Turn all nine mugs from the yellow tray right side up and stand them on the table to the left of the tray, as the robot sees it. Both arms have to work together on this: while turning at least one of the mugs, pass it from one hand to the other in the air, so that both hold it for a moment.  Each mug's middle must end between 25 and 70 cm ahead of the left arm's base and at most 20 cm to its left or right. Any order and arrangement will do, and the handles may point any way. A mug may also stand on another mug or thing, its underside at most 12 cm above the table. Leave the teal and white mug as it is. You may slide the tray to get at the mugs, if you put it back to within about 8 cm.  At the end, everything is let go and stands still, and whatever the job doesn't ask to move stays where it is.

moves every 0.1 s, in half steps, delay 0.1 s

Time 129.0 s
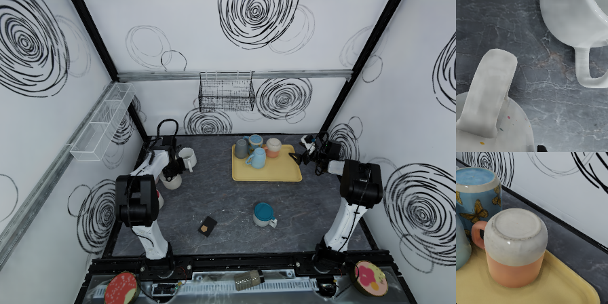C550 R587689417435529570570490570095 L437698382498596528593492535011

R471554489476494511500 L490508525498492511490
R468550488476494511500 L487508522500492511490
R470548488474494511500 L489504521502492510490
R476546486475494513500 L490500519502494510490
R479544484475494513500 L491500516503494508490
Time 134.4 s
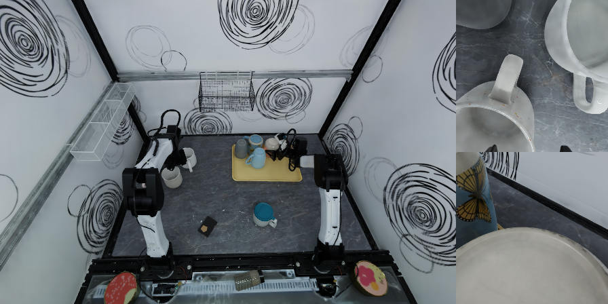C550 R561707437432533565569499572095 L435691387489596524592501539040

L503482497
L503486497
L501488497
L500488500
L501490502
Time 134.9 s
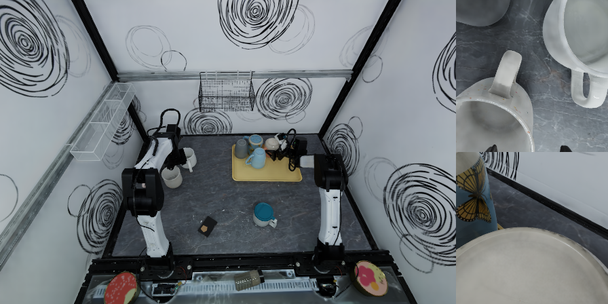C550 R561707437432533565569499572095 L436689387490597524592500539040

L501494502
L498500501
hold
hold
R499500498500498500460
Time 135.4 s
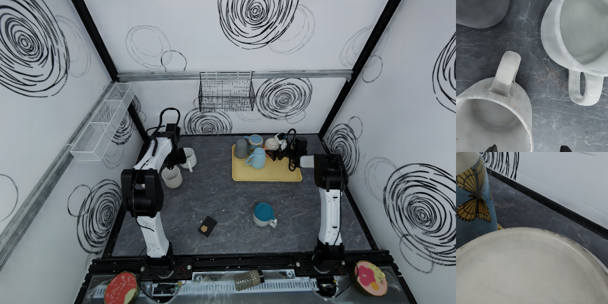C550 R561707437432533565569499572095 L436688387491596525593499538040

R499500498500498500460
R500500500500500500460
R500500500500500500460
R500502500500500500460
hold
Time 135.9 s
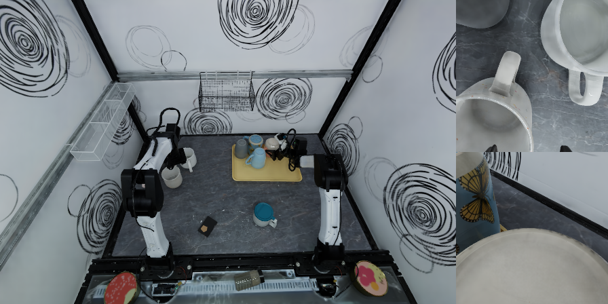C550 R561707437431533565569499573089 L436688387491596525593499538040

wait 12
R502500499 L504500499501498497500
R501498497496500501490 L508500497501498496500
R509478495494498500490 L526494501500492483500
R516458490492498501490 L543484506500488472500
R524430491492498501490 L553476510500484466500
R533404490492498503490 L557468517500484464500
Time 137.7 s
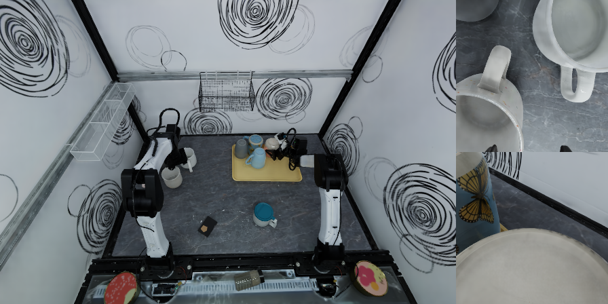C550 R561707436431535564568501573089 L439688387498597525591491541040

R535388491 L555474516498486467500
R527360499505502507490 L554484512495488468500
R514334503517504513490 L552498509491488469500
R500342506521500511490 L540506505489490476500
R501328508525502516490 L541504506489490476500
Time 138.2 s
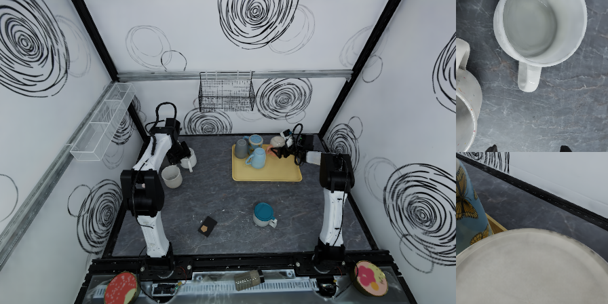C550 R568702436433540563571509569089 L446681391511595529585476546040

R498354505524500513490 L530506506491494482500
R495366504523500511490 L525506506493494486500
R489346500528504519490 L532502505491494482500
R490350497530504519490 L528502507491494486500
R490358497531502514490 L524504506491496488500
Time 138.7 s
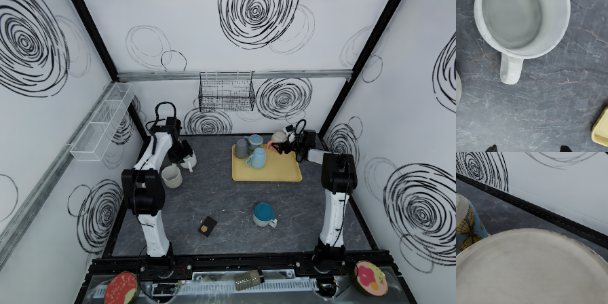C550 R568694437434535566573514566089 L450680391518594529581469549040

R490342495533506520490 L530502506492494484500
R488352491531506521490 L531504504489494483500
R480350473524512532490 L543494508489494474500
R479360478524510525490 L538498505488494479500
R471356468520512531490 L546492504487494475500
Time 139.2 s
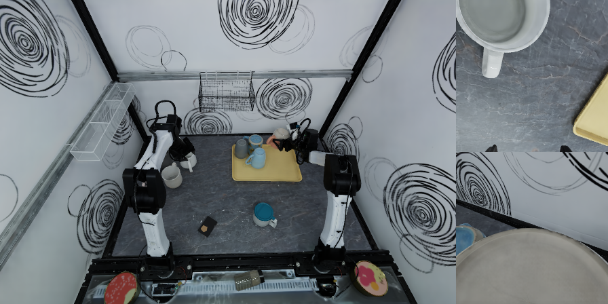C550 R567686434435526571576523561089 L454677393526592529576462552040

R467350463520516537490 L554486502485492469500
R478362468520514531490 L546492502486494473500
R477356466519516536490 L549488501485492469500
R476352464521520539490 L554486502483490466500
R474350452518524544490 L563478504482490462500
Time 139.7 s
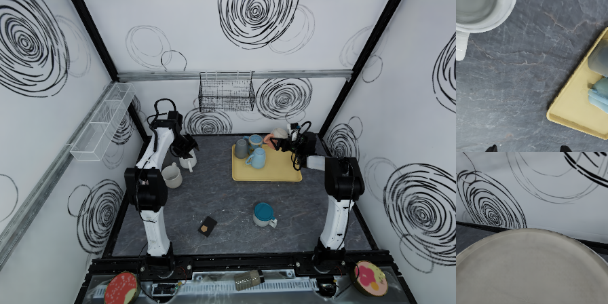C550 R562680429437519575575538553089 L460673394536589528569454556040

R479358465524518536490 L552488502485492469500
R481356464526518537490 L552486498482494468500
R486360462526522542490 L554484495479494467500
R484374450522526547490 L561474497477494461500
R476376447521528552490 L564468494475494460500
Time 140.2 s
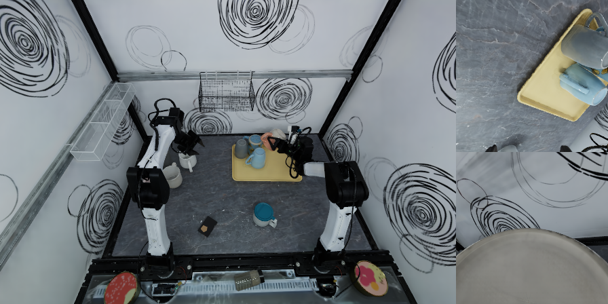C550 R556674421444512582571558540089 L468666395551582526557445561040

R476376447522528554490 L564466489472494459500
R483376447521530556490 L564466487470494458500
R490374448521534556490 L564466487470494458500
R494374449521536558490 L564466487469494456500
R493376447521536558490 L562462484467496457500
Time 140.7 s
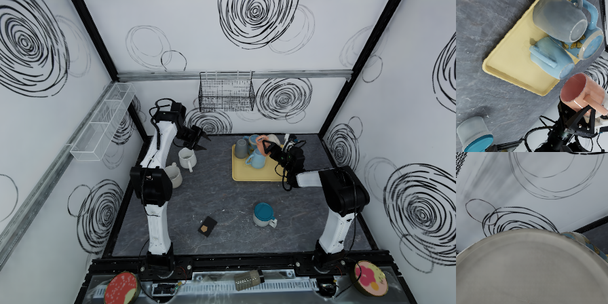C550 R548674412454508588561576525089 L477658395565573522543441568040

R493380445520538561490 L563458481466498455500
R494384443519538563490 L561454480465500455500
R496386442520540565490 L559454476460502455500
R495386440520538565490 L555452476461504457500
R494388438519536563490 L552454474459504458500
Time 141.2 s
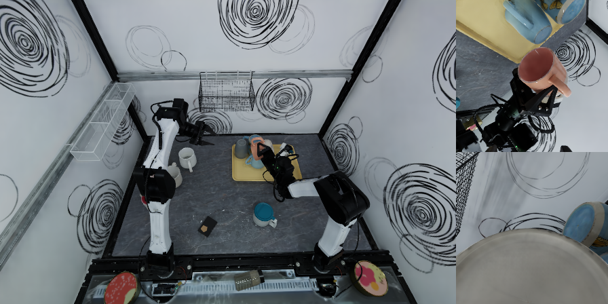C550 R539672402468505595543590510089 L486648394579559516529441575040

R491388435519534563490 L552460479464504460500
R492390437518532561490 L550464486470502464500
R506400453519528553490 L542478491475502473500
R512406462517524547490 L541490496482502479500
R514408467516522545490 L539498496486504484500
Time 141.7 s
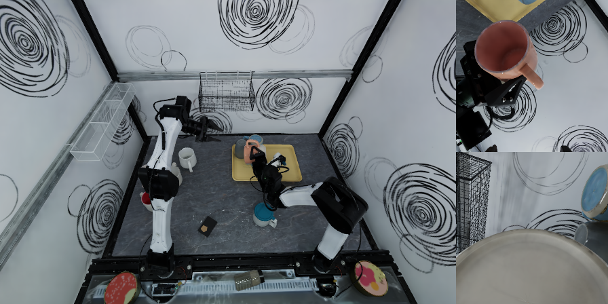C550 R530668392480501598523597504089 L493641392588547510520446582040

R509406467516520543490 L538500494489504487500
R503406467516516539490 L536486493493504488500
R506408476516512532490 L527482492495502487500
R511412483517512530490 L524480491496502489500
R513416484516512526490 L522482490496502489500
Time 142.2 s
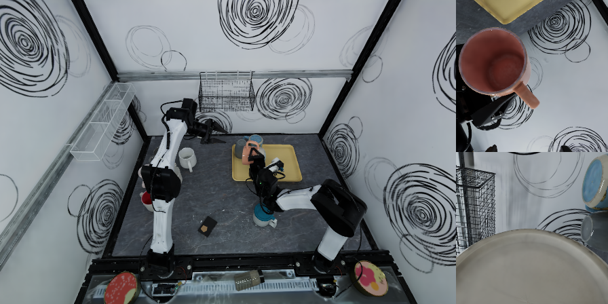C550 R528665388488500599510599502089 L498645392589546507519451585040

R508418482516510526490 L526482489498504490500
R504418482515506524490 L527486486497504491500
R504420482515506524490 L527486488497504491500
R507422485515506522490 L522484490497504492500
R510422488515506522490 L517482489499502492500
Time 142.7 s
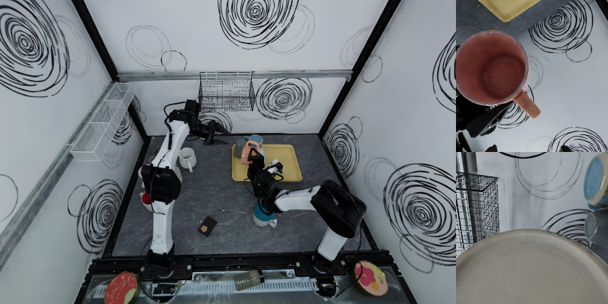C550 R527665386490499599507600502089 L501646392589545506519451585040

R511422490516506520490 L512482491497502492500
R514424491515506518490 L510482492497502492500
R514424491515504518490 L510480492499502492500
R511426490515504518490 L510480492500504494500
R509430490514504516490 L510480492500504494500
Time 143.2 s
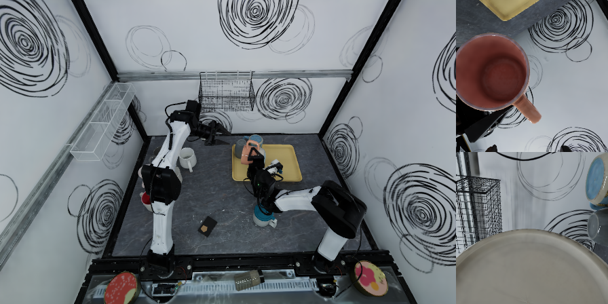C550 R527661385491497600503600503089 L501646391589544506518452586040

R506448493511502513490 L507484491500504494500
R505474496507500508490 L504494494
R502494499 L501502496
R500504500 L499504498
R500506500 L499506498
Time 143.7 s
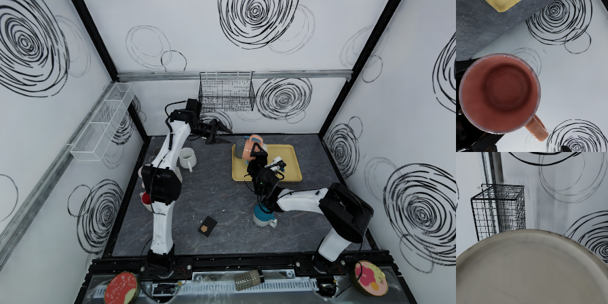C550 R528654385493491599497600509089 L503643391591541505518450585040

R500508500 L497506499
R500508500 L498506501
R501508502 L498506501
R503510501 L498504501
R502510499 L498504501
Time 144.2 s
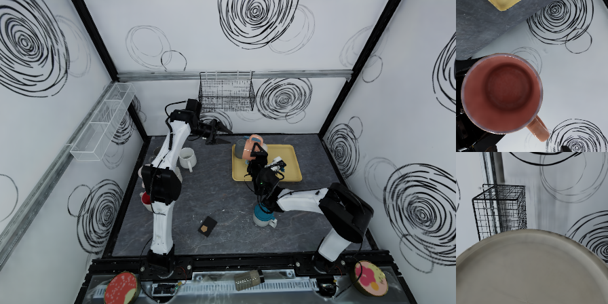C550 R528654385493491599496600509089 L503643390591542505518451585040

R500510500 L499504503
R500510500 L499504503
R500508500 L499504503
R500508500 L499504503
R498506501
R498504501 L501504502
hold
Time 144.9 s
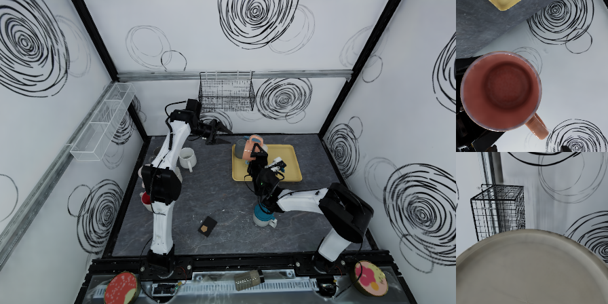C550 R528654384493491599497600509089 L503643390591542505518451585040

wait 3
L514504514504496501500
L529502528508492499500
L555508529510492498500
L577504525513492500500
L571494519515492501500
L569492515515492501500
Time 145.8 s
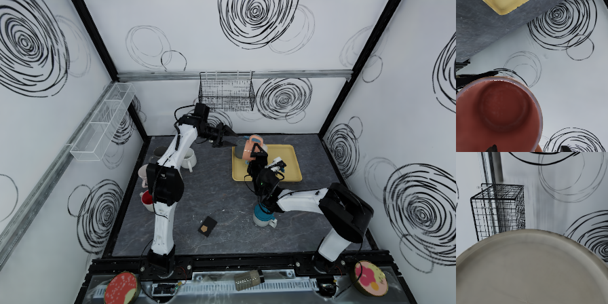C550 R528654384493491599497600509089 L513651392591542504518454587040

L566496512515492499500
L549492512513492500500
L546492511513494500500
L546488511513496500500
L538494510511496500500
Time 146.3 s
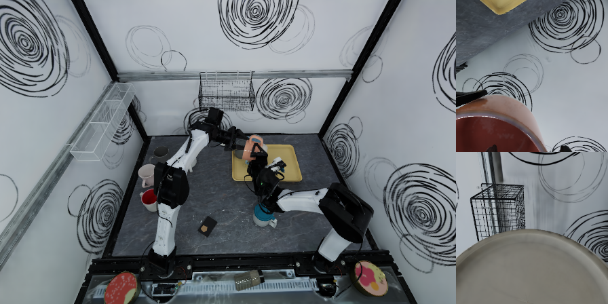C550 R528654384493491599497600509089 L524654392591542504518453587040

L531502508509498501500
L517504513507496502500
L508504516505496502500
L505506515505496502460
L505506515505496502460
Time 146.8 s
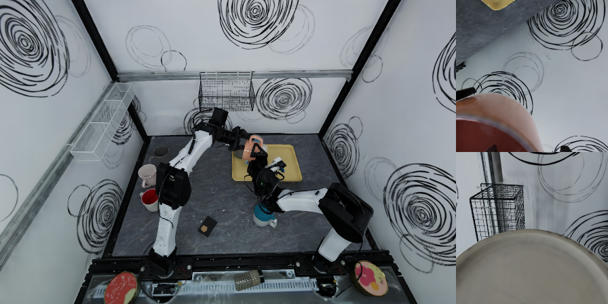C550 R528655384493491599496600509089 L527653391591542504518451585029

L505506513504496501482
R498506501498502488490 L500514506487492505488
R497506499498500488490 L499516504485492505489
R497506499498500488490 L499516503485492505489
R496506499498500488490 L499516503485492505490
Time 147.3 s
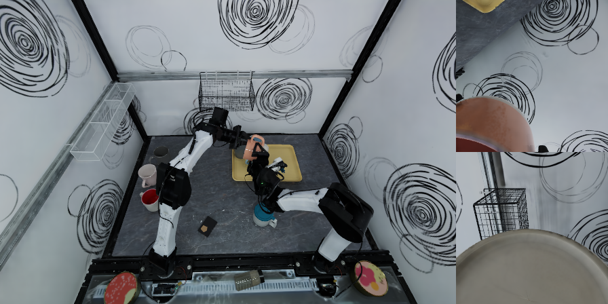C550 R529654385494490599492599509089 L528652392592540506519444580012

R496506499498500488490 L496516501485492505490
R496506499498500488490 L496514501485492505490
R493504498498498488514 L496512501487492505490
R493504498498498488507 L496512499487494505490
R492504496498498490506 L496512499489494504490
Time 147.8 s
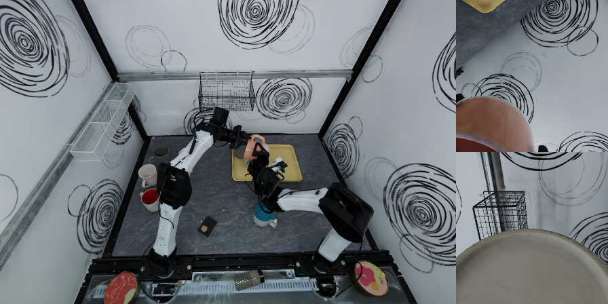C550 R527656385493493599502600507094 L527655393589544508515455588011

R504494501502502510500 L503490497513508495490
R511480502506502523500 L506474500527514492490
R512478504508502527500 L508472499531516491490
R515478499508504527500 L508472499531516491490
R517480494508506527500 L508474499529516492490
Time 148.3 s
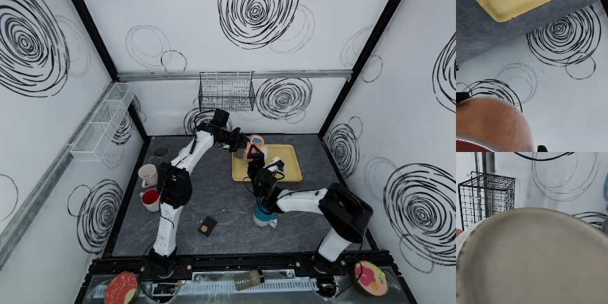C550 R527657384491494599507600506095 L527657393589546507513461591011

R519486465506508523500 L506480498526514495490
R522490439505508519500 L502484499522510496490
R524496415502508516500 L498488501518506498490
R524498402500506513500 L495490504515504499490
R523500413500508511500 L493492505511502500490
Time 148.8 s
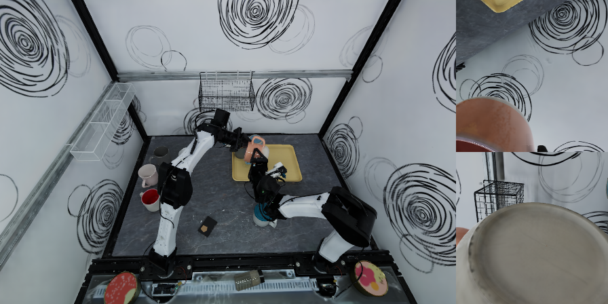C550 R528655374493490599500599510095 L529656391590543503519454587011

R510514424497494497500 L475488507508500499490
R496532431493482481500 L458488509504500501490
R488548455491472465500 L445488512504500501490
R479550478491464458500 L439486514506502500490
R484556502490462450500 L443488519519506506490
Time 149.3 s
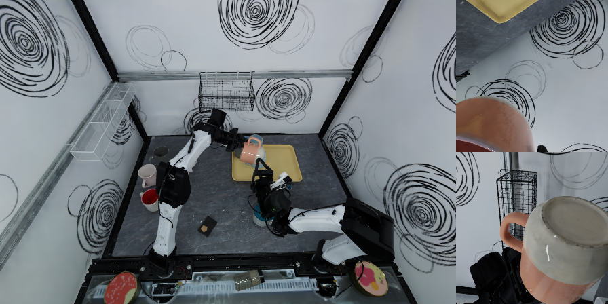C550 R528651361482486597501599515095 L521658393589546506519452585011

R492562514488462445500 L450492520531508510490
R498568518487464441500 L459508521538510518490
R497572514484462440500 L463528522541510524490
R498578513484460438500 L466536523543510529490
R500582513482458439500 L465540528545510530490
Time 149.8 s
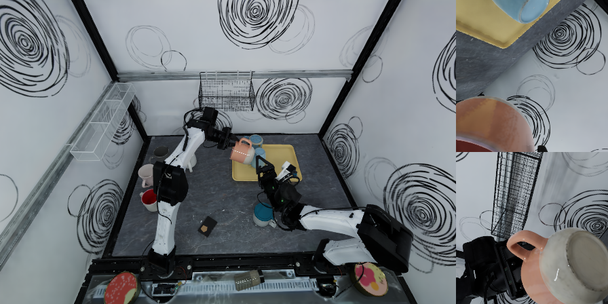C550 R531651367463491592525595520095 L514661397584553511530437572011

R504582511482458439500 L462544525544514533490
R502580510482458439500 L456550520543516535490
R502572510482460440500 L454554519540518539490
R502560512484460444500 L451558518538518539490
R507552512485460448500 L450556516536520540490
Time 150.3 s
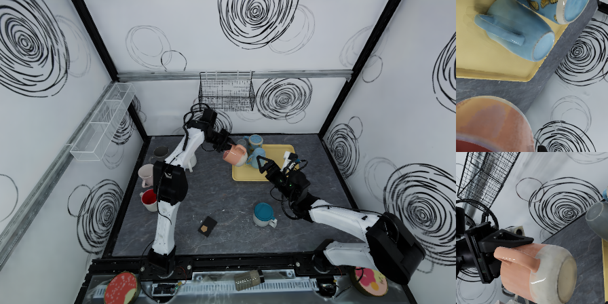C550 R535658373446508584553581526095 L508668400574565518551429549011

R510550511483462449500 L450556516536520540490
R510554511481464449500 L449552512534524541490
R510560511481464447500 L447550511532526541490
R515572512478466446500 L445544512530528542490
R519576512476466447500 L442546511528528543490
